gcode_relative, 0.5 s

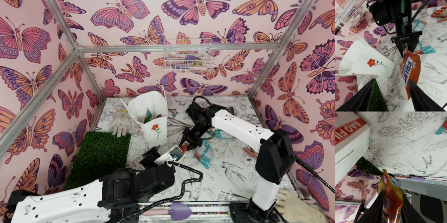R 249 1 152, -31 55 -77, -53 -78 -34, 31. L 173 87 259, 80 -32 -50, -57 -65 -50, 70. Camera -52 69 798, 64 0 -77, -1 -100 -1

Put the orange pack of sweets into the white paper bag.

T1 G91 G1 X-1.0 Y0.9 Z-0.3 A-0.2 B-0.1 C-0.1 S26.5
T2 G91 G1 X-33.8 Y-8.9 Z-18.0 A2.1 B-4.3 C-7.1 S73.5
